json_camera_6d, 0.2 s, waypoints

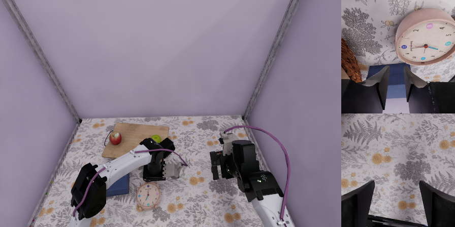R 209 216 699, -14 -2 99, 98 -15 13, 76. L -106 309 819, -1 72 70, -2 70 -72, 24. Camera 885, -1 -71 -71
{"right": {"position": [0.209, 0.216, 0.699], "rotation": [-0.145, -0.989, -0.041, 0.980, -0.149, 0.133], "gripper": 0.076}, "left": {"position": [-0.106, 0.309, 0.819], "rotation": [1.000, 0.017, -0.006, -0.016, 0.696, -0.718], "gripper": 0.024}}

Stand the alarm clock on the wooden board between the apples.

{"right": {"position": [0.209, 0.216, 0.699], "rotation": [-0.143, -0.989, -0.040, 0.980, -0.148, 0.133], "gripper": 0.076}, "left": {"position": [-0.104, 0.310, 0.820], "rotation": [1.000, 0.007, -0.003, -0.007, 0.698, -0.716], "gripper": 0.024}}
